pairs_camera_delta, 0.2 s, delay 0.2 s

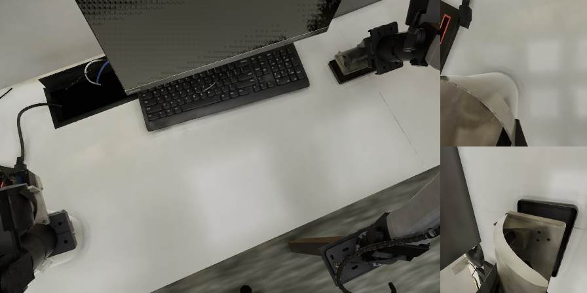R 350 -235 791, -20 -23 95, 30 91 28, 25. L -308 148 603, -19 -3 98, 95 -28 17, 6. Camera 761, 0 -29 -96

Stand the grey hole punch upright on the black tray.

R: position x=+3 y=+5 z=+7 rotation rx=-0.6 ry=+0.2 rz=+0.0 grip=-6 | L: position x=+0 y=+0 z=+4 rotation rx=+0.5 ry=+0.1 rz=+0.1 grip=-6
